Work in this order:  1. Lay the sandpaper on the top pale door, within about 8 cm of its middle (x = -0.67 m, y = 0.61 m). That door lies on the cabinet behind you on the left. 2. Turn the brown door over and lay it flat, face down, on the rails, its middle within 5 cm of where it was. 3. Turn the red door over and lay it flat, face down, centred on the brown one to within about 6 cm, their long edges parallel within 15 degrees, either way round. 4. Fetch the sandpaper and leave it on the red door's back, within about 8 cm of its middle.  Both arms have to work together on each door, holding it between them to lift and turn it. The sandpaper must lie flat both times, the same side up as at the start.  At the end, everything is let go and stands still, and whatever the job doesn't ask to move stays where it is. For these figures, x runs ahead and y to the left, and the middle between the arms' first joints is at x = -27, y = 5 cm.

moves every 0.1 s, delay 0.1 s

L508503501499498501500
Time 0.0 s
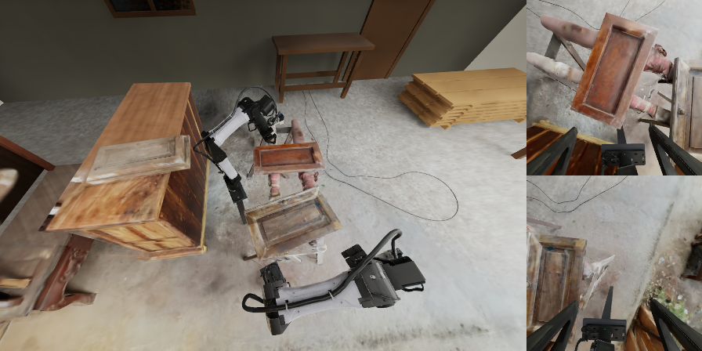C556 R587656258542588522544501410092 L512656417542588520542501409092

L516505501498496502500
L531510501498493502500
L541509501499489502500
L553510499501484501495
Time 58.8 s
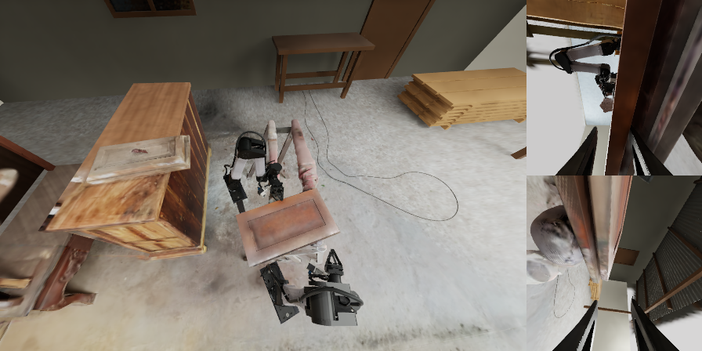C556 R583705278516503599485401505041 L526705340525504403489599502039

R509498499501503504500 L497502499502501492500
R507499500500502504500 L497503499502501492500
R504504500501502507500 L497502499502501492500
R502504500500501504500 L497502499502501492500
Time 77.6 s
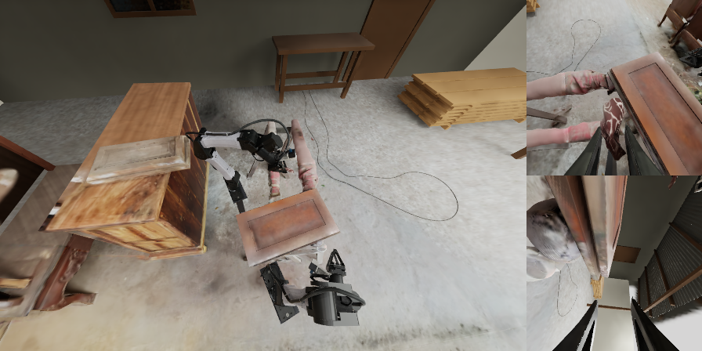C556 R585705277518503598489401505041 L532664362568572488484499401028

L503549417502527503500
L497551421502526503500
L492552426502525503500
L488551436502521503500
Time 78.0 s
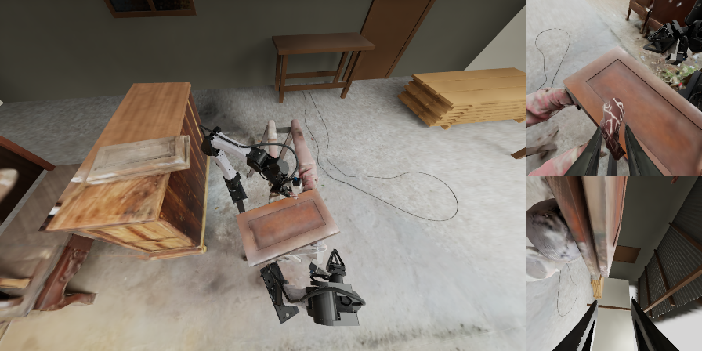C556 R585705277518503598489401505041 L536677334562572468455499411028

L486550443502519503500
L486549455502515503500
L486549464502513502500
L488546478503509502500
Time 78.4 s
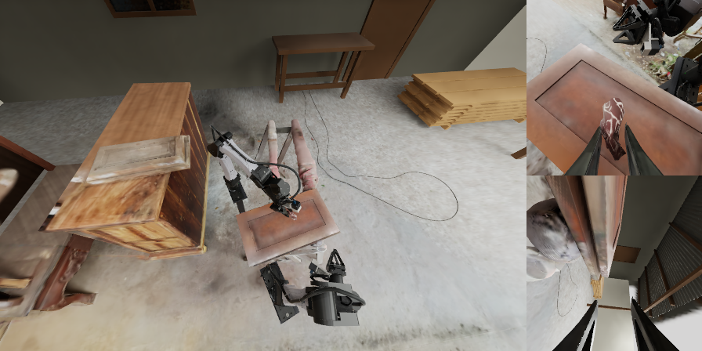C556 R585705277518503598489401505041 L535690315555571457439499421028

L490544488503505503500
L492536496502503503500
L493530499502502502500
L492521500502501502514
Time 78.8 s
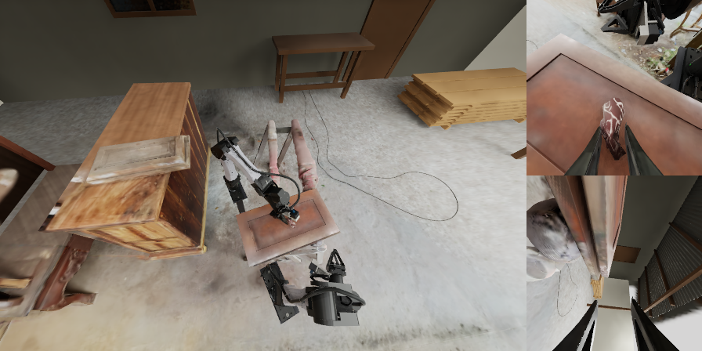C556 R585705277518503598489401505041 L534701311553572455435500424028

L492515501502501502512
L492512501502501502506
L492511501
L492511501
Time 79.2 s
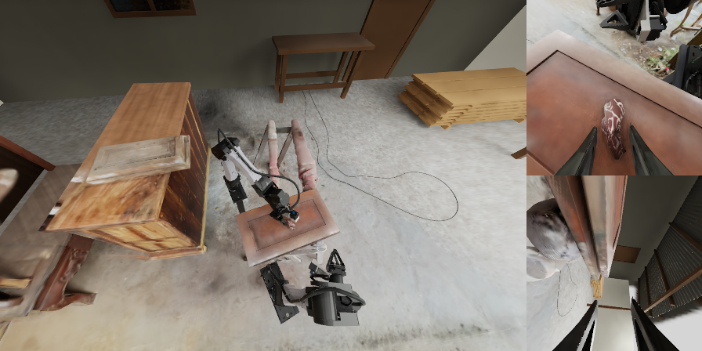C556 R585705277518503598489401505041 L534703310553572455435500424040

L492511501
L493509500501501501516
L495505499500501500516
L498502499500500500508
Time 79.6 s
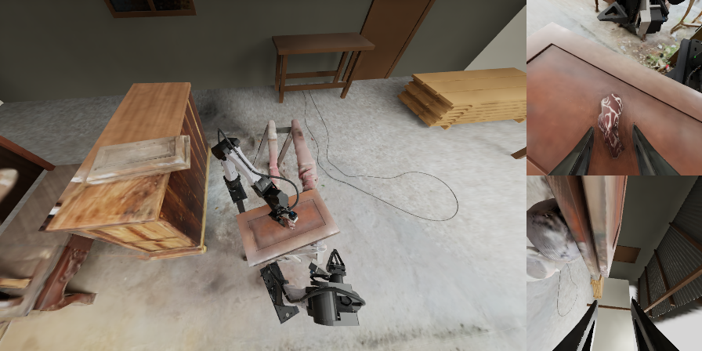C556 R585705277518503598489401505041 L533705311551573455435500424051

hold
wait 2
L497491503
L494483506
L489468511
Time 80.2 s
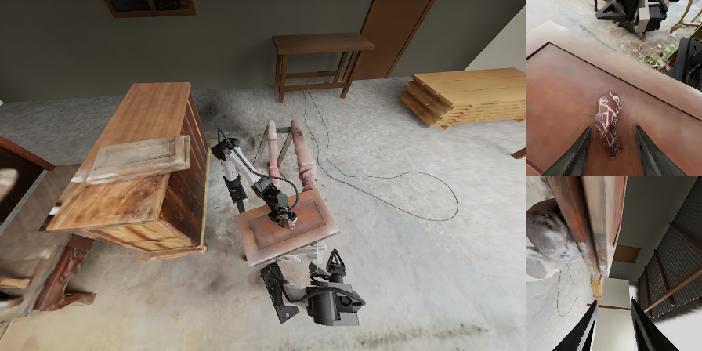C556 R585705277518503598489401505041 L532705311550574456434500425055

L487453513
L492446509496500496500
L498443504495499493500
L502458501495499494500
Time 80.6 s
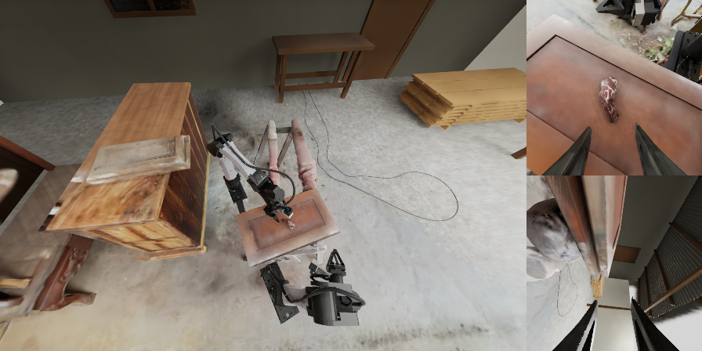C556 R585705277518503598489401505041 L526698316547577458434500425055

L503472500496500495500
L504480499497500496500
L504482499497499497500
L504482500497499497500
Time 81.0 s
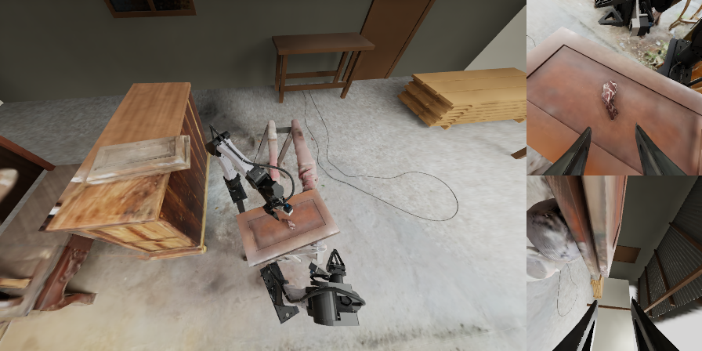C556 R585705277518503598489401505041 L525694316549576457434500425055

L504482499497500497500
L504483499497500497500
L503488499498500498500
L501495500
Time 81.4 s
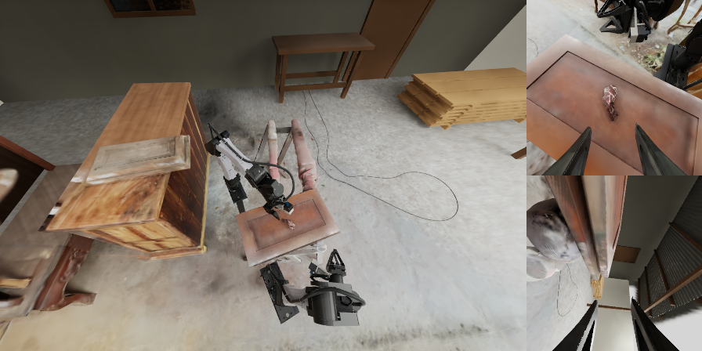C556 R585705277518503598489401505041 L526690316551574455434500425055

hold
hold
hold
hold
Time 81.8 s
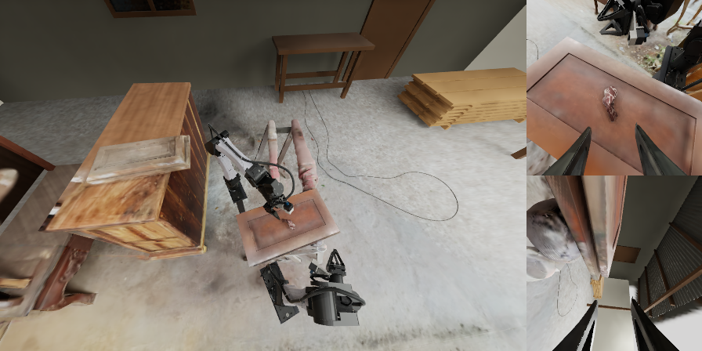C556 R585705277518503598489401505041 L526689315551574455434500425055

hold
hold
hold
hold
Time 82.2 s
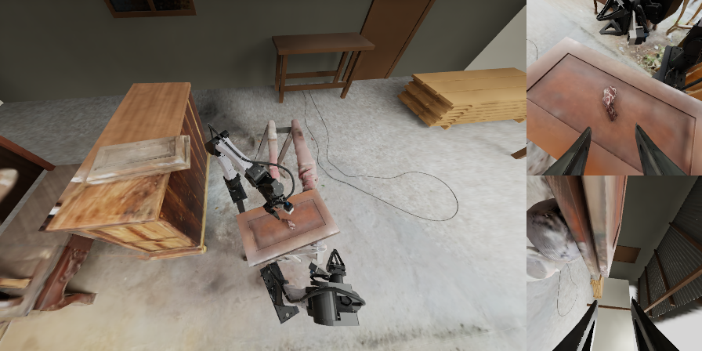C556 R585705277518503598489401505041 L526689315550574455434499425055

hold
hold
hold
hold
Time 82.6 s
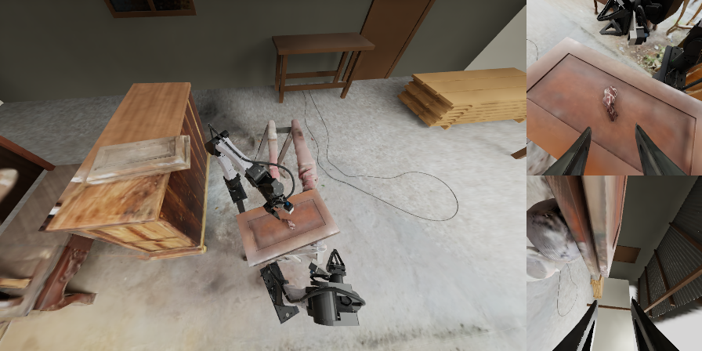C556 R585705277518503598489401505041 L526689316550574455434499425055

hold
hold
hold
hold
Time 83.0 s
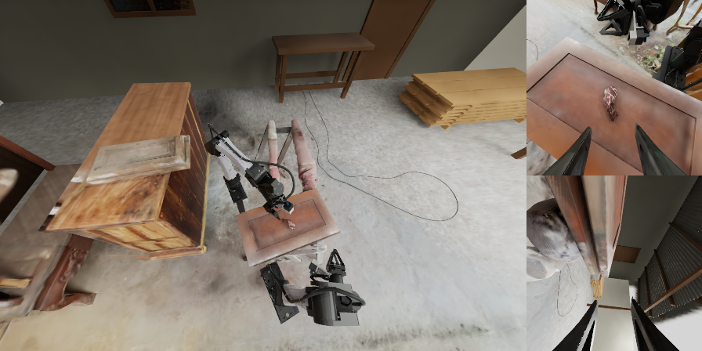C556 R585705277518503598489401505041 L526689316550574455434499425055

done
